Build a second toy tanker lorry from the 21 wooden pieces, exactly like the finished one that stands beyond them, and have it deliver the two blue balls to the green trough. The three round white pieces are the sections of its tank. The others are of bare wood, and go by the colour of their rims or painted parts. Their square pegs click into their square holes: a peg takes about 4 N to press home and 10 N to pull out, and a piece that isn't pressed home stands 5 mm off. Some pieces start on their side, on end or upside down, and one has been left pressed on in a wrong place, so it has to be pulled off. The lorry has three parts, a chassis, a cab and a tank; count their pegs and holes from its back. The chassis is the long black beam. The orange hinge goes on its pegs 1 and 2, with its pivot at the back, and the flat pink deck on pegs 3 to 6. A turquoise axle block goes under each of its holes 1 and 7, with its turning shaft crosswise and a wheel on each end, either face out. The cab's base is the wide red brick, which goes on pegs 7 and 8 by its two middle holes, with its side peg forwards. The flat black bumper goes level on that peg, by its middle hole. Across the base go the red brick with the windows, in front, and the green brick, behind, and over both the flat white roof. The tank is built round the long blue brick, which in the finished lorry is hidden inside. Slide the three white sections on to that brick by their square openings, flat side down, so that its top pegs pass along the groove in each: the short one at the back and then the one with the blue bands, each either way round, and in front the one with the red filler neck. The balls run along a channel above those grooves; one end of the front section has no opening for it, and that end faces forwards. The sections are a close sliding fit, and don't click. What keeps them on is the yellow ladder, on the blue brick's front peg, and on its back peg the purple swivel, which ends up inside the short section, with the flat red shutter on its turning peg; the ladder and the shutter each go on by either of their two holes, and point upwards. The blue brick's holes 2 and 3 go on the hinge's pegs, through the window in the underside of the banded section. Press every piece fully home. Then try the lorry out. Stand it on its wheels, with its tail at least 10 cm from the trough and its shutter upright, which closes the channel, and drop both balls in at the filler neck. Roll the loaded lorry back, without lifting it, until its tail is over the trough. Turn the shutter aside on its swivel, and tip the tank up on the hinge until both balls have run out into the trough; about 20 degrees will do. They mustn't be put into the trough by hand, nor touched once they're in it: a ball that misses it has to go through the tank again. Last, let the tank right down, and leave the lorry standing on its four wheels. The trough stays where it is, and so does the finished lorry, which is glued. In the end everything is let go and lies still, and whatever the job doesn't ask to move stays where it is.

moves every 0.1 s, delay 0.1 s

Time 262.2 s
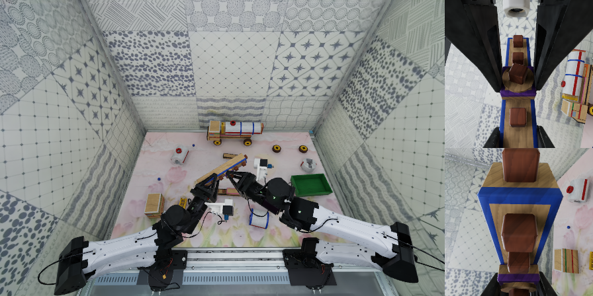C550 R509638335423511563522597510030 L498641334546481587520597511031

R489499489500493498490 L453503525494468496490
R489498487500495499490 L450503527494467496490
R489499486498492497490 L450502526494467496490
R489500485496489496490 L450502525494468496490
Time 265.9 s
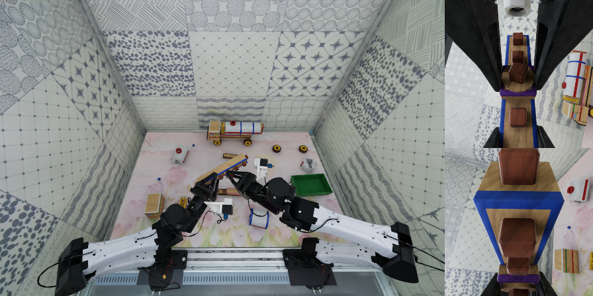C550 R510638334423511563522597511030 L498641335548481586521597511031

R488501492499492498490 L457504522494469497490
R490499490500494499490 L455503524494469496490
R491499488500496499490 L452503526494467496490
R491500487498493497490 L452503525494468496490
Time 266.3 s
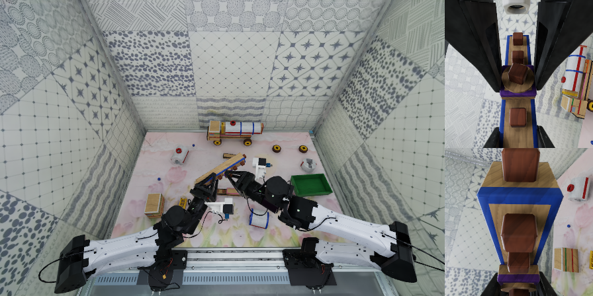C550 R509638335423511563522597510030 L497641335544481588521597510031

R490501486496490496490 L452502524494468496490
R490499485498487498490 L452503524494469496490
R489498484500485501490 L452503524494469497490
R490498484502488502490 L453504524494469497490
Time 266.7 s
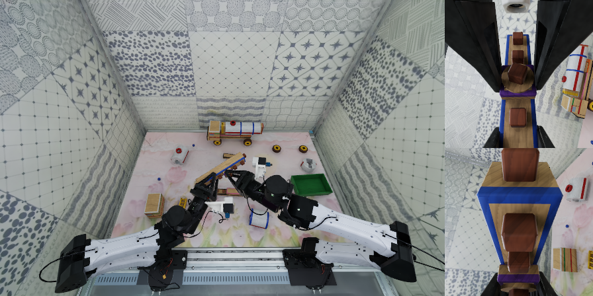C550 R509638335422513562524597510030 L497641335544481588521597511031

R490498485505492504490 L453504523494469497490
R491498484502493501490 L453503523494470497490
R491499484499492499490 L453503522494470496490
R494499486499494498490 L461502519495476497490
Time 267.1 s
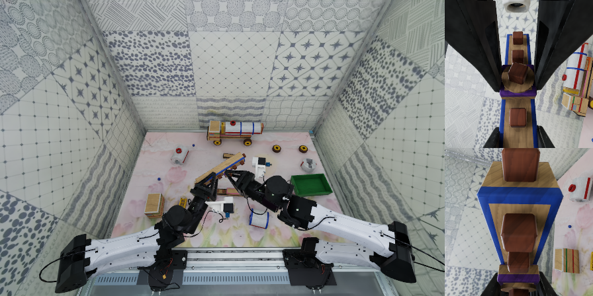C550 R509638335422510562522597511030 L497641336543481588520597511031

R496499487499495498490 L468501516496481497490
R498499488499497499490 L473501514497485498490
R498498489499497499490 L473501514497485498490
R499499490499497499490 L477501513497488498490
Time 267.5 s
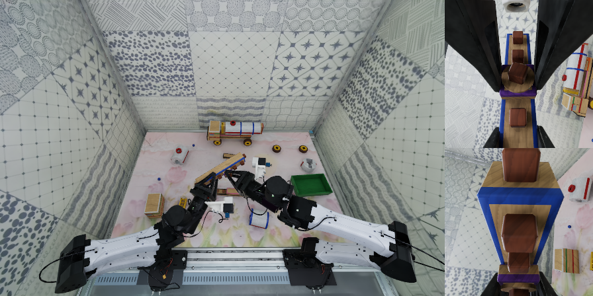C550 R509638335422510562522597511030 L497641335544481588520597511031

R500500491499498498490 L480502512498489499490
R501500492 L483501511498491499490
R501501493500499498490 L485501510498492499490
R502501494 L487501509499493500490
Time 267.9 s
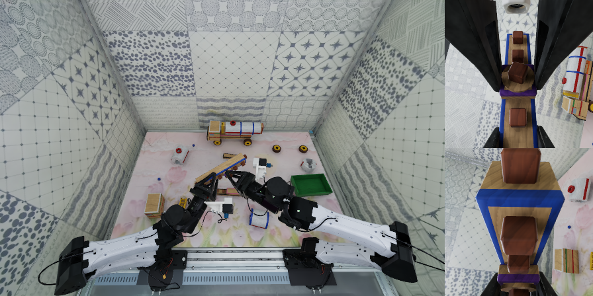C550 R509638335423510563522597511030 L497641335546481587520597511031

R502502496500500498490 L490501508499494500490
R503502496 L491502507499495500490
R502503496 L490502507499494501490
R502504496 L489502507499493501490
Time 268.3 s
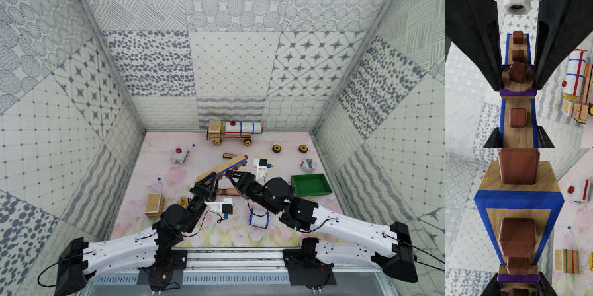C550 R509638334423510563522597511030 L498641335548480585521597511031

R501504497 L489502507499493501490
R501504497 L489502508499493501490
R501504497 L489502508499493501490
R501504497 L489502508499492501490
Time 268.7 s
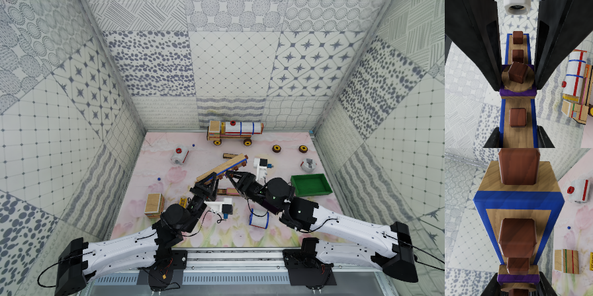C550 R510638334423510564522597511030 L498641335548480585521597510031

R501504497 L489502507499492501490
R501504497 L489502507499492501490
R501504497 L489502507499492501490
R501504497 L488502507499492501490
R501504497 L489503507499492501490
R501504497 L489502507499492501490
R501504497 L489502507499492501490
R495503497499496498490 L480503509497485500490
R490503498499494498490 L472504511495477499490
R489502495499492498490 L465504515495472498490
R489501492499491499490 L459504521494470497490
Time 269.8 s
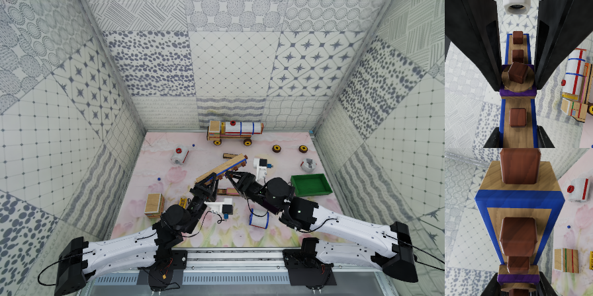C550 R509638334423511563522597511030 L497641335546481587521597510031

R491499490500494499490 L456503523495470497490
R491498488500496499490 L452502525494468496490
R493495492498496500490 L472501513496481498490
R497488499497496502490 L496502502498495501490
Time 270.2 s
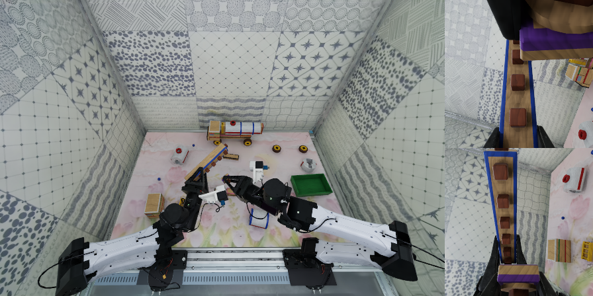C550 R507643330419518556528595510030 L482641342514484598523596513031

R497482503500495505490 L507504499499501504490
R497474503503494510490 L511505498500504505490
R497469505507498513490 L513505498500505505490
R497467506509502515490 L515505498500506506490
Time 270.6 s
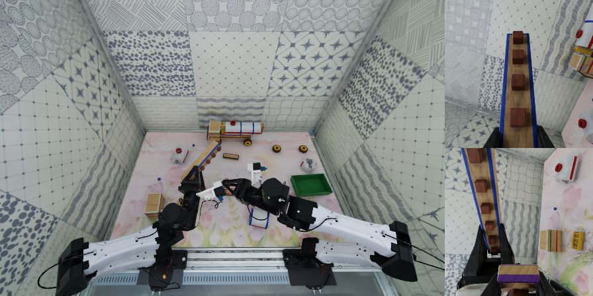C550 R507645329418523552532594509030 L480641342510484598524596513031

R498470506506504512490 L515505498500506505490
R498471507503504510490 L513504498500505505490
R502471509503506509490 L518502494501510504490
R503471510503507509490 L522501492502514504490
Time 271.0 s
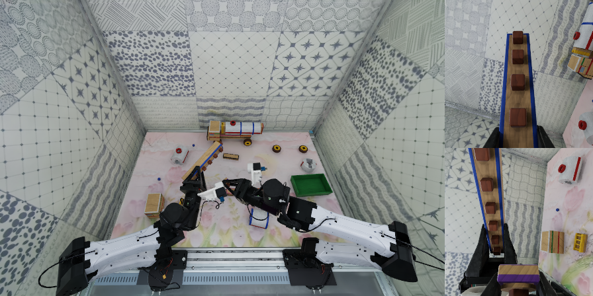C550 R507646329417521552531595510030 L482641342513484598522597513031

R504470510503508510490 L523501491503516504490
R503469509503507511490 L516501493502512503490
R504469510503507511490 L513502494502511502490
R504471510503506511490 L511503494501509501490
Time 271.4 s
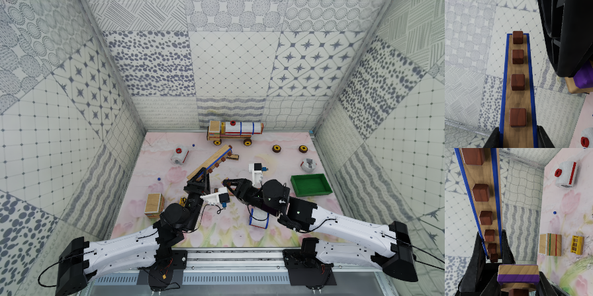C550 R507646330419521555532594510030 L488641340526482595520597512031

R504472510503506510490 L511503495501509501490
R504473510503506510490 L511504495500509501490
R505474510503507510490 L510505495500508501490
R505475510503507510490 L509504495500508500490
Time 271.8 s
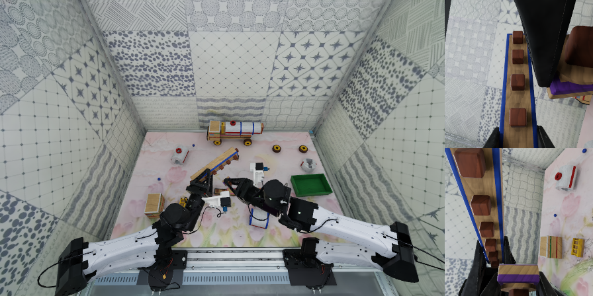C550 R508645331420520557531594510030 L492640338536481592519597512031

R504476510503507509490 L506504497500506500490
R503477508502505509490 L503504498500504499490
R501478508502505509490 L500504500
R501478507502504509490 L498504501
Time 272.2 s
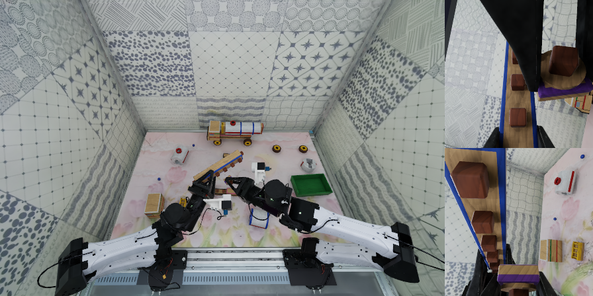C550 R509644331422520559531594510030 L495640337542481589519597512031

R501478507502504509490 L497505501
R500478506502503509490 L496505501
R500479505502502508490 L496505501
R499482504502502507490 L497504501
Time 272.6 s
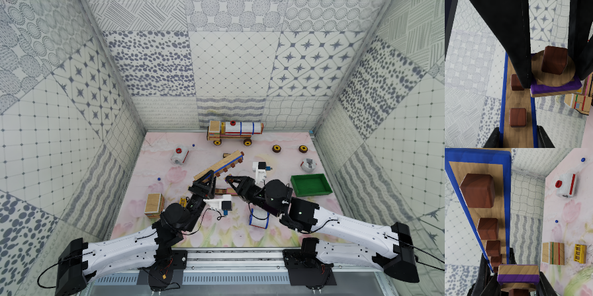C550 R510642332423517561528595510030 L495641337542481589519597512031

R499486502501501505490 L498502501
R499491501501500503490
R499497501
hold
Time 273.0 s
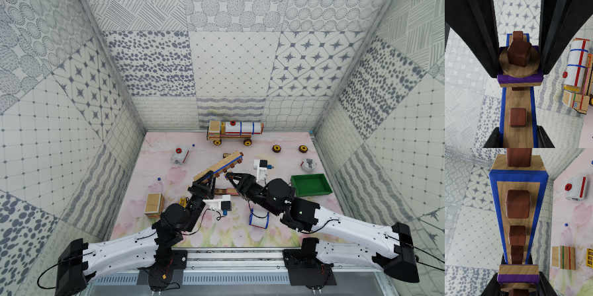C550 R510638333423512562523597511030 L495641337542481589520597511031

R499503499
R499503499
R499503499
R499503499
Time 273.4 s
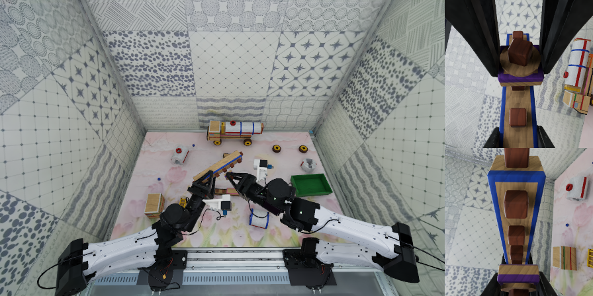C550 R510638333423512562523597511030 L494641337542481589520597512031

R499503499
R499503499
R499503500
R500502500
R500502499
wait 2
R505502493501499499490 L495499507499501500490
R510502486502498498490 L490499515498501499490
R518508488508495495490 L490504522491505498490
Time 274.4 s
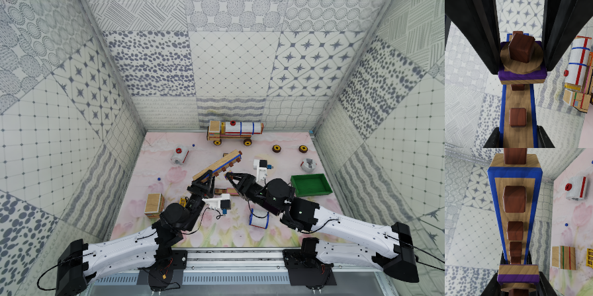C550 R510638332422512562523597511030 L492642340538481590520597512031

R523517491513491492490 L495507523484510497490
R522530501516488489490 L502512523479515496490
R520533509518485488490 L507515520476517494490
R515532512520482489490 L512524518475518494490
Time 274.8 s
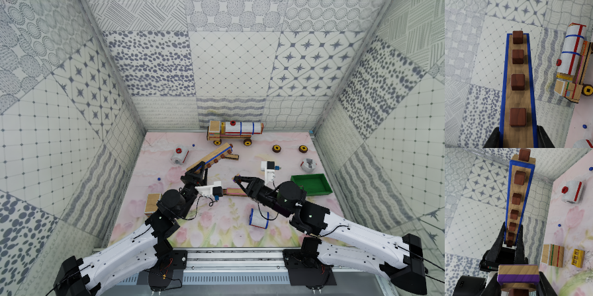C550 R518643332420511559529593522030 L486644350539492592523597499031

R513529511521480490490 L515529516473519495490
R505517502517482494490 L515520508480516496490
R503517502517481494490 L514517506481515495490
R504519505519481494490 L513511507483514493490
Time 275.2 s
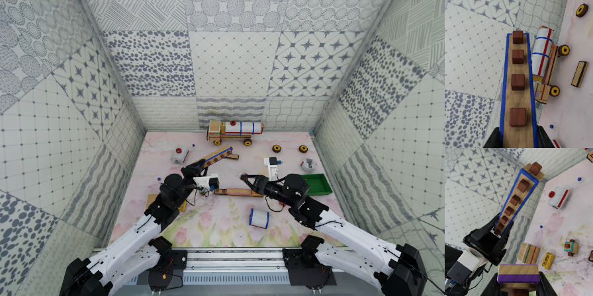C550 R524653340415513551536585538030 L486655357548513587525593473031

R507520508516485495490 L510507508486511494490
R508525510516485494490 L509510510485510495490
R507523509518483494490 L511512509483511495490
R507520509517485495490 L509508509485510495490
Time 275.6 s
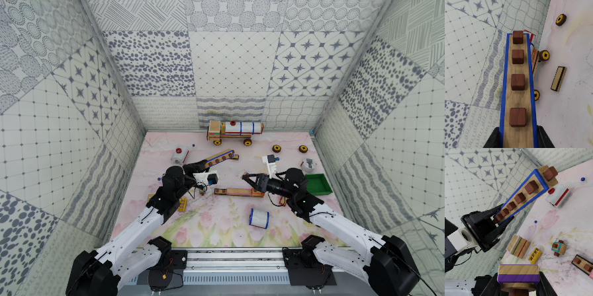C550 R527660345410514541536578552030 L487662361554524580527586456031

R509523511517485495490 L509511509484510494490
R508523511519483495490 L510513508484511494490
R508521512518485495490 L510511508485511495490
R508520515519485495490 L510512508484511495490
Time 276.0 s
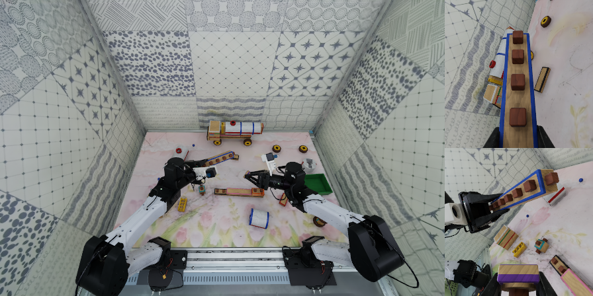C550 R531672353407517531534568564030 L487670367560537571527574439031

R507515517522484495490 L510513508483511494490
R507513517520486496490 L510511507485510495490
R508519517519485494490 L510515507483510495490
R508525516517484493490 L511517506482511494490
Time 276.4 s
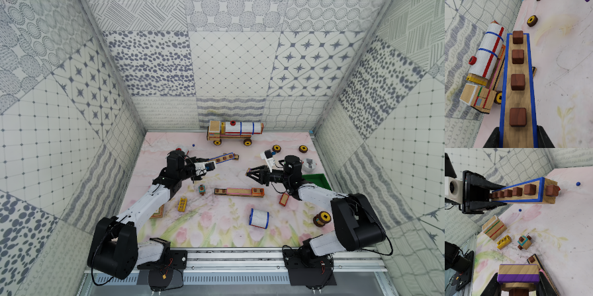C550 R533677360404517523529554579030 L488676371565545561526563426031

R508525514514486494490 L510514505484510494490
R508531513513486494490 L509517505483511494490
R508534512513486493490 L510519504481512494490
R507529511511487494490 L510514504483511495490
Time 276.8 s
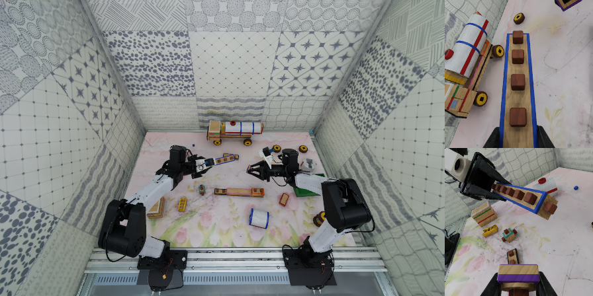C550 R535684368403521516523540589030 L489683375569551551524550417031

R508531511511487493490 L510518503482511495490
R507534511511486493490 L510521501480512494490
R506530507507488495490 L509517499483511494490
R505534506507487494490 L508522498481511494490
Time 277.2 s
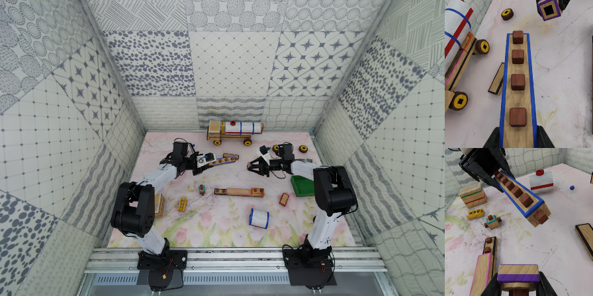C550 R537693378404528508515521597030 L490692380574556537521532408031

R504535505508486493490 L509524497479512494490
R502526503506488495490 L509516497483511494490
R499527498505489494490 L508520493481511494490
R496526494505489494490 L508519487481511493490
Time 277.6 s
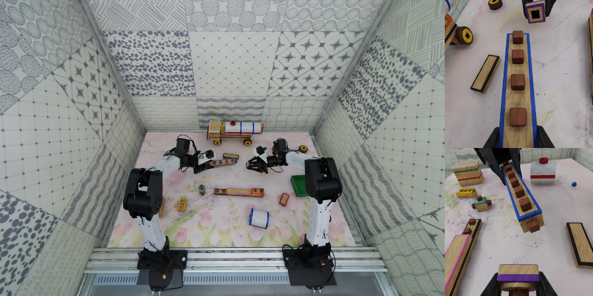C550 R537700383405532502505509600030 L491699383577559525517519403031

R494525498505490493490 L509517490482511493490
R490524494502492494490 L507517488485509493490
R487520488498494495490 L506512486489507494490
R486516487497495496490 L505507486492505494490
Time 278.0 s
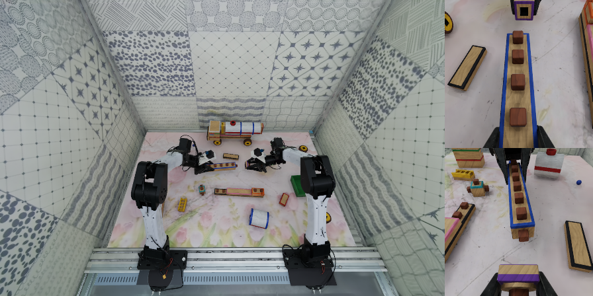C550 R535705385407537498496497600030 L491708383579560513512505401031

R489514490496497497490 L505503488494505494490
R491513492495499498490 L505502489495504494490
R492513493495500499490 L506501489495504495490
R491513492494500499490 L506500488495504495490
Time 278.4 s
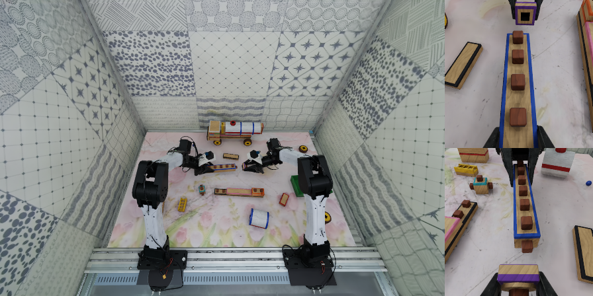C550 R532706384408539496494495600030 L491708383580559512511505401031

R490515490492500499490 L506500487494504495490
R492516489491500499490 L506500487494504495490
R495516488491500499490 L506500487494504495490
R498516489490501498490 L505501488494504496490
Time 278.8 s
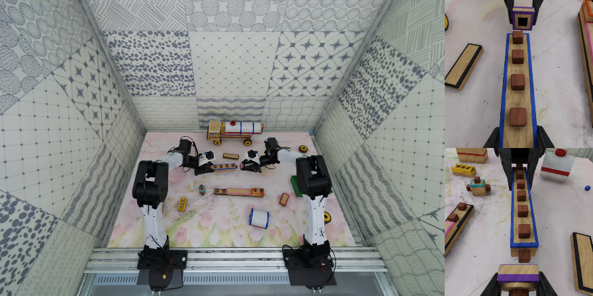C550 R529705385408538496493492599030 L492708383580558512511505401031

R500516488490501498490 L504501490495503497490
R500516488490501498490 L502500493497502498490
R500516488490500499490 L501498497
R499513490492500499490 L501498500
